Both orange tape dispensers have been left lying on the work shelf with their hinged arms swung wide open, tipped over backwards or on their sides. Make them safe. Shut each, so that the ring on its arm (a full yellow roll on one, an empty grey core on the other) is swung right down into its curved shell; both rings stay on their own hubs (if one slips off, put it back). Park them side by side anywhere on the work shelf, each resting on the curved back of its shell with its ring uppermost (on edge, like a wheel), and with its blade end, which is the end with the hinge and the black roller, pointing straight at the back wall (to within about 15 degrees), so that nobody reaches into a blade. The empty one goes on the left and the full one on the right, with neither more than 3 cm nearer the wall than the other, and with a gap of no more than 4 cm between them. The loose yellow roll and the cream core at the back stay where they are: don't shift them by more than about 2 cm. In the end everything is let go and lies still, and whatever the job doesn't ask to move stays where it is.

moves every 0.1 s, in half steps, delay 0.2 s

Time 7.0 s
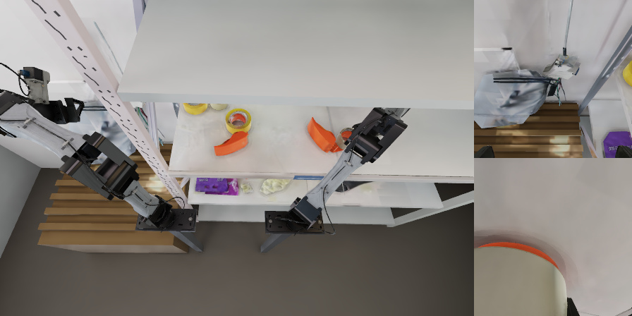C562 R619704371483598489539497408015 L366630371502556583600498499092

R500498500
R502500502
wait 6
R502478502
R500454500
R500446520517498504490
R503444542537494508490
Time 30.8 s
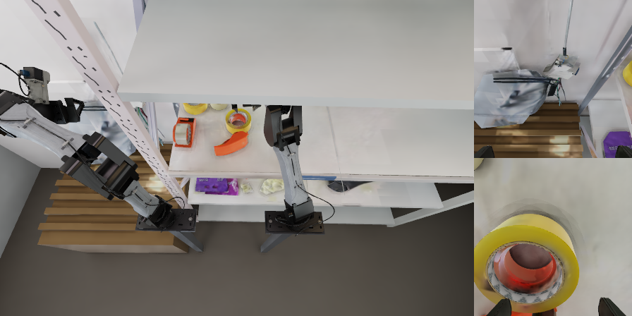C562 R509687405505600507600494507067 L366630371502556583600498499092

R506510482492502502500
R507510484492500500500
R506508488494500499500
R506510488494500499500
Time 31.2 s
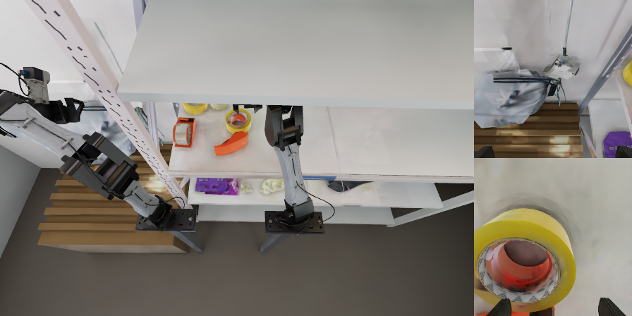C562 R510687404506600505600494505067 L366630371502556583600498499092

R506510488494500499500
R504508491
R501502496
hold
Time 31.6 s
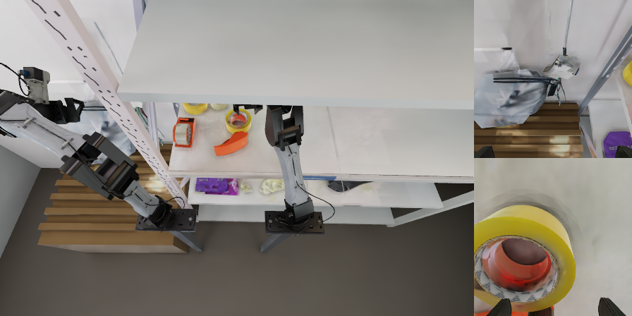C562 R510688403506600503600494505067 L366630371502556583600498499092

hold
hold
hold
R503508505498500502500
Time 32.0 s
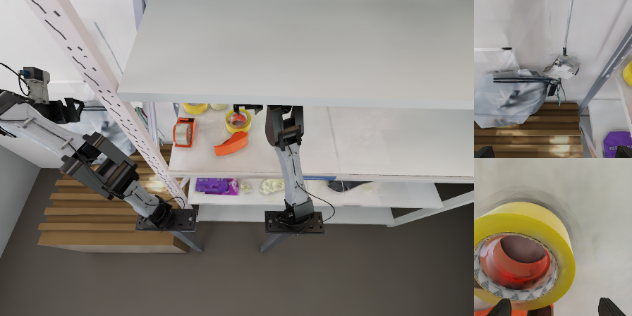C562 R510688402505600502600494505067 L366630371502556583600498499092

R506516509497502503500
R507528513
R507540515497502503500
R501554512
R500568502492500500500
R501576496491498498500
